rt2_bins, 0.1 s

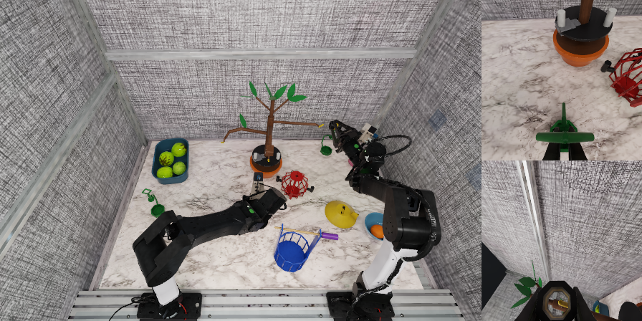R 532 -282 301, 89 39 23, 26 -4 -96, 31. L 331 16 138, 80 -4 -60, -5 -100 0, 7. Camera -123 70 887, 64 0 -77, 0 -100 -1

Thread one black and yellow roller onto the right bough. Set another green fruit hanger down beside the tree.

0 128 130 128 128 128 128 255 127 128 125 129 126 128 255
